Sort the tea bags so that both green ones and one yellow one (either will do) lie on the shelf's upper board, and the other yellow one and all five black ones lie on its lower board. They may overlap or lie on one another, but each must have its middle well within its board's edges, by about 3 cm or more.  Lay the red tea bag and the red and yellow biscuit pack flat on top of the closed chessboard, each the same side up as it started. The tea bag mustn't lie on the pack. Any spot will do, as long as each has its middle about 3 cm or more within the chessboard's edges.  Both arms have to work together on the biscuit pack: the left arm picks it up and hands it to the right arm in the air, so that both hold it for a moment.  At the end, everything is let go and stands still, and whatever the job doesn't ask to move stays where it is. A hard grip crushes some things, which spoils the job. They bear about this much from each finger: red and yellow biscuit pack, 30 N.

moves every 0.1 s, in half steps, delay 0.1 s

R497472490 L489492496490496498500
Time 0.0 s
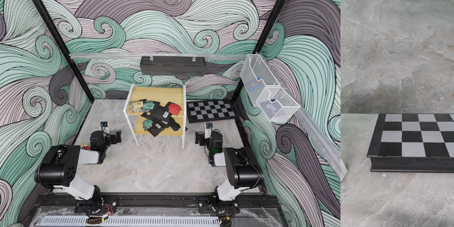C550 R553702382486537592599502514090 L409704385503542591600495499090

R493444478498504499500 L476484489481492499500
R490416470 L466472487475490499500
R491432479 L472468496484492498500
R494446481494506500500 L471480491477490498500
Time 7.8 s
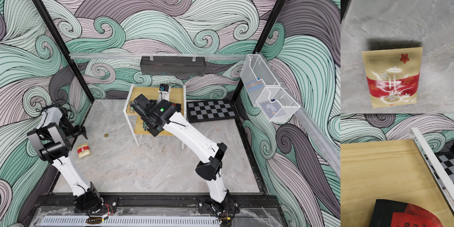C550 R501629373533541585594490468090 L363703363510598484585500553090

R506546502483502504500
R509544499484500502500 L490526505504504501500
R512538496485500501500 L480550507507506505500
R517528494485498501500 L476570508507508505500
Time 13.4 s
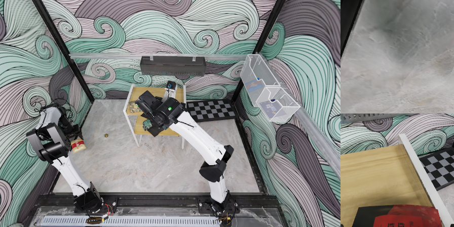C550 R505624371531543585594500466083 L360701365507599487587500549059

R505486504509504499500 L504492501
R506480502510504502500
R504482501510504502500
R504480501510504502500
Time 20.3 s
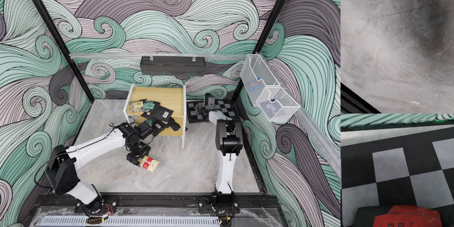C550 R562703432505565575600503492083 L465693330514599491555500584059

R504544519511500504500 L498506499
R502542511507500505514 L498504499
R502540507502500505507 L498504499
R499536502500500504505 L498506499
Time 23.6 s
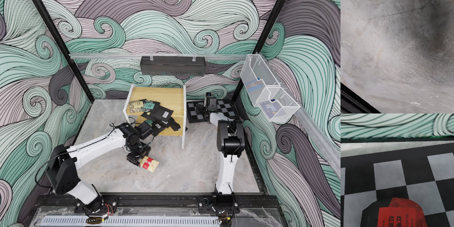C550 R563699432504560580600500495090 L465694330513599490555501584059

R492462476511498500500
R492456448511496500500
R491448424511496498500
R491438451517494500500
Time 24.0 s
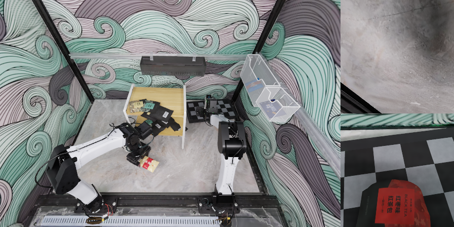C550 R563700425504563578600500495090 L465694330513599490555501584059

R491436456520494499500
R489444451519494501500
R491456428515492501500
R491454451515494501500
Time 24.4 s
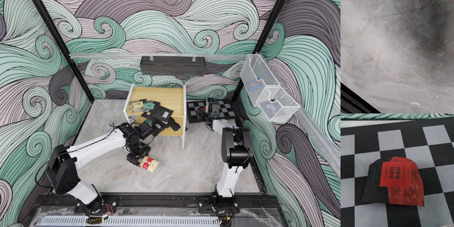C550 R562696413503562578600500496090 L465694330513599490555501584059

R492446454517492500500
R489450449515492499500
R492462426511492500500
R492462448513494501500
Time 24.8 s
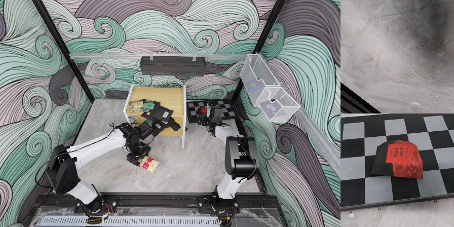C550 R561692403501561579600500499090 L465694330513599490555501584059

R493464446511494500500
R494470438508494501500
R495476419506494500500
R495474440506494500500
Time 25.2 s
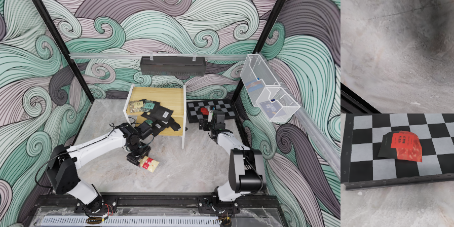C550 R561689392499560580600500501090 L465694330513599490555501584059

R494474442506494500500
R492480437504494500500
R489488417502494501500
R491486439504494501500
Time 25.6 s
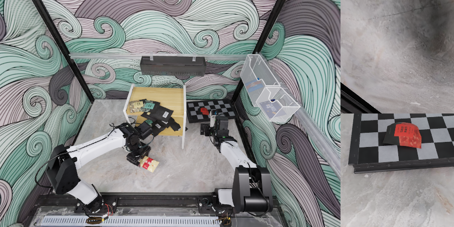C550 R560685381498559581600500503090 L465694330513599490555501584059

R483484442504492501500
R477492438502492501500
R470496420500492500500
R461490417500484500500
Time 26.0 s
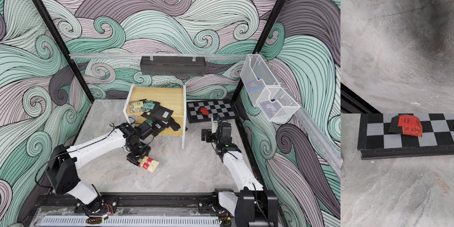C550 R559683370496558581600500505090 L465694330513599490555501584059

R455490421498478499500
R454500423494472498500
R444508423492468499500
R437512425492466499500
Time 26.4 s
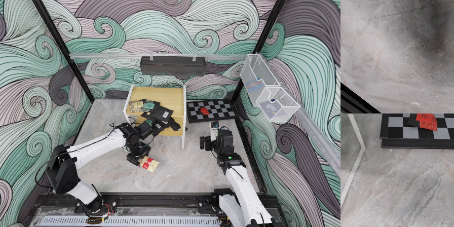C550 R553679358489558581599499514090 L465694330513599490555501584059

R430510426492466499500
R449512448494476500500
R451512449494476500500
R449508448496478499500
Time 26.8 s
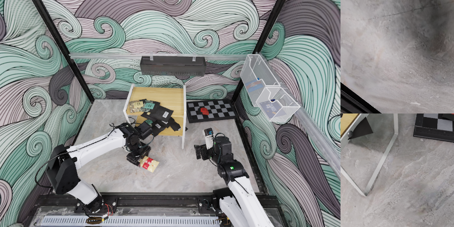C550 R543678347476559577595499531090 L465694330513599490555501584059

R437506440496474499500
R456504458498482499500
R461504462497488501500
R457506462499488502500
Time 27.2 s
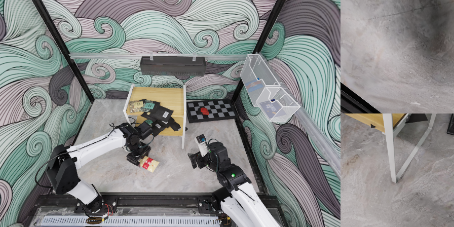C550 R534679337464562570589499546090 L465694330513599490555501584059

R437502452500480504500
R458498471504490506500
R459504478505494508500
R451508477510492512500
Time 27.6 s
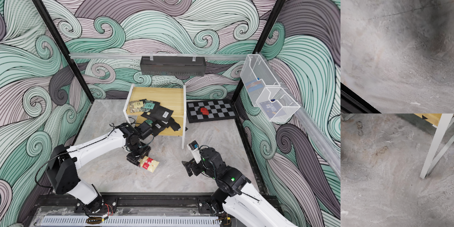C550 R525680329455563563581499559090 L465694330513599490555501584059

R433508468513484516500
R448496485514492518500
R445488494516494521500
R434486492519492524500
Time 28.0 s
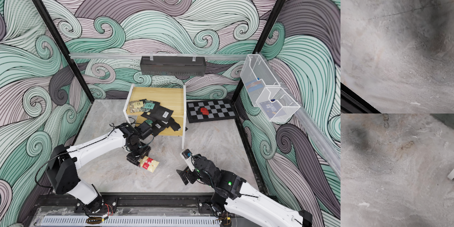C550 R517684322447562558573499568090 L465694330513599490555501584059

R418492479519484524500
R433490490515490523500
R432488493514492525500
R424484491515490529500
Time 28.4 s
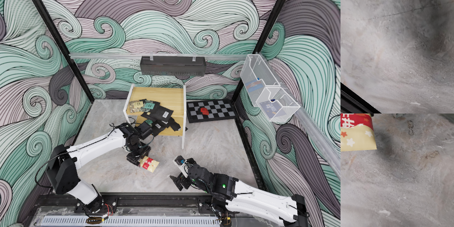C550 R508687317438557554565498576090 L465694330513599490555501584059

R410490477516482530500
R430484486513488527500
R427476500513492528500
R417472511511492528500
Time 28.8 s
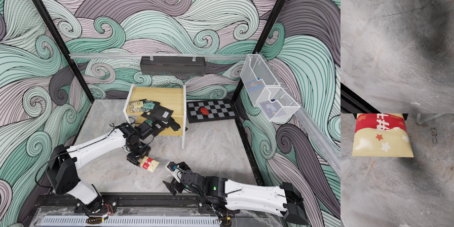C550 R498691313431553549557498582090 L465694330513599490555501584059

R410478522510494523500
R410484528506494517500
R416470534506496519500
R417444537507496526500
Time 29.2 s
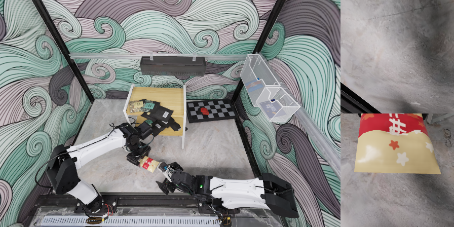C550 R489698315432556548555496583090 L465694330513599490555501584059

R421440532508496529500
R443448521508496524500
R453458516506496519500
R458460516506498517500
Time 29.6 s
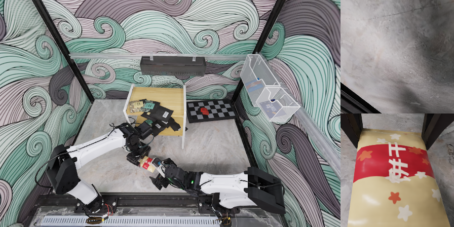C550 R481696320430553548555497583090 L465694330513599490555501584059

R457464518506498517500
R459468517505498515500
R462468515505498515500
R462464515504498517500
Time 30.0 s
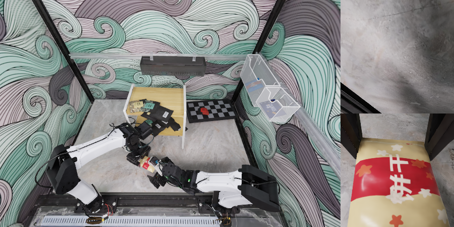C550 R478696321430553548555497584090 L465694330513599490555501584059

R462466515504498517500
R466468515505498515500
R470468510505498515495
R476466508507498515495
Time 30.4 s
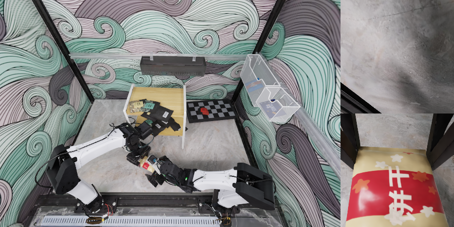C550 R476697323430554547555498584089 L465694330513599490555501584059

R478464507507498515494
R478466507505498515494
R478468507505500515494
R478468507505500515494
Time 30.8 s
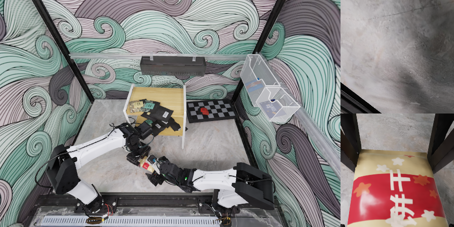C550 R476696323430553547554498584080 L465694330513599490555501584059

R480468507505500515494
R478468507505500515494
R478468507505500515494
R479468505505500515494
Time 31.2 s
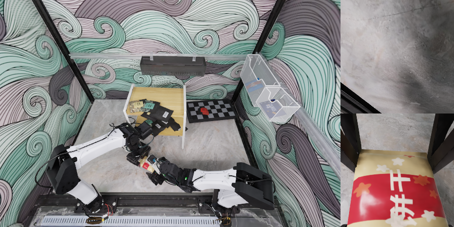C550 R476696323430553547554498584071 L465694330513599490555501584059

R479468505505498515494
R479468505505498515494
R478468507505500515494
R479466505505500515494
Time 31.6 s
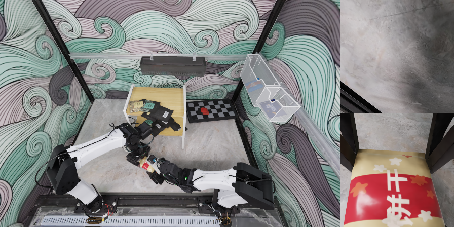C550 R476696323430553547555498584063 L464694329513599490555501584059

R479466505505500515494
R478468507505498515494
R479468505505498515494
R479466505505498515494
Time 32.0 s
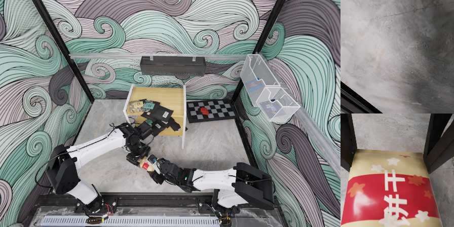C550 R476696323430553547555498584056 L464694329513599490555501584059

R477466504505498515495
R479468505505498515495
R479468505505498515507
R477466504505498515500
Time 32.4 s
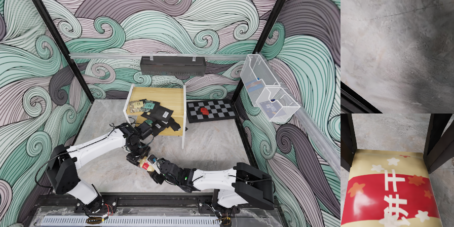C550 R476696323430553547555498584056 L464694329513599490555501584059

R477466504505498515500
R477468504505498515500
R477468504505498515500
R477468504505498515500
R477468504505498515500
R477466504505498515500
R479466505505498515500
R481466504505498515500
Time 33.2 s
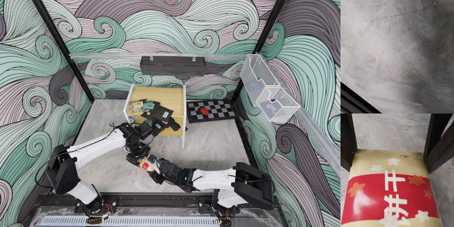C550 R475696323430553547555498584056 L464694329513599490555501584059

R481466504505498515500
R480466503505498515500
R480466503505498515500
R481466504505498515500 L501500498498500499532
R481466504505500515500 L501500498498500499532
R481466506505500515500 L501500498498500499519
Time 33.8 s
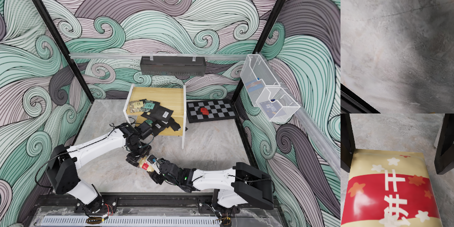C550 R475696323429553547554498584056 L465694330514599491555500584080

R485470505504500512500 L495500496
R490478505503502510500 L495500496
R492482503503502508500 L493500495
R492482503503502508500 L476478502505510510500
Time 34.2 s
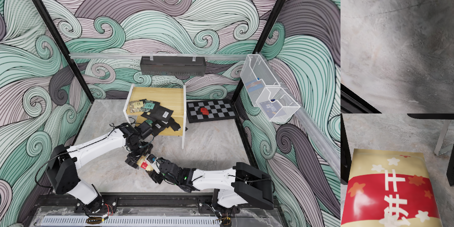C550 R474695323428550547554499584056 L465694330515598491555500584090

R492482505503502508500 L459454508508520518500
R492482505502502507500 L459452508508520518500
R522480504500504504500 L455448506510522519500
R553478501499508502500 L448456502511522521500
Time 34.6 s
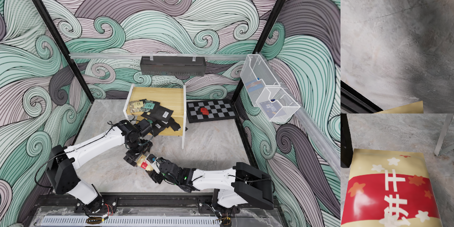C550 R474694323427550547554499584056 L464689332512599493560498580090

R581476496498510499500 L444450500512524524500
R576490497496510499500 L452454501512520519500
R582508499493512491500 L458454499516520519500
R588522499489516485500 L461456496521522519500
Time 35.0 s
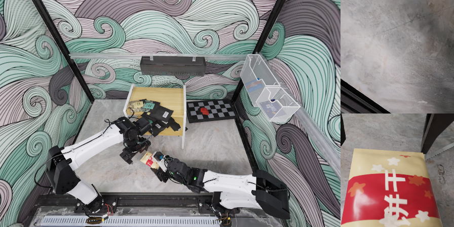C550 R482687324427546550557500582056 L460685332505600497567499574090

R599520499487520484500 L462454498527522519500
R604510503486528486500 L467450498532526518500
R606510508483534483500 L466446500533526519500
R599516510481536482500 L467450502532524518500
